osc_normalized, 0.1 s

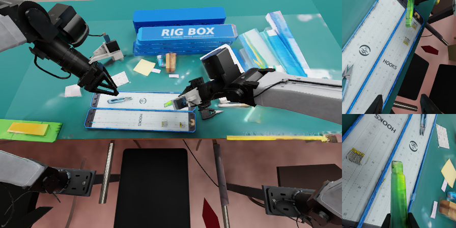R 313 -5 80, 12 69 -71, 77 38 51, 20. L 284 213 170, -16 -59 -79, -74 -46 49, 47. Camera 55 1 551, 38 6 -92, 8 -100 -3

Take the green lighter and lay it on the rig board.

[-0.043, 0.005, 0.048, 0.075, -0.147, 0.037, 1.00, -0.006, -0.110, 0.031, 0.000, 0.000, 0.000, -0.05]
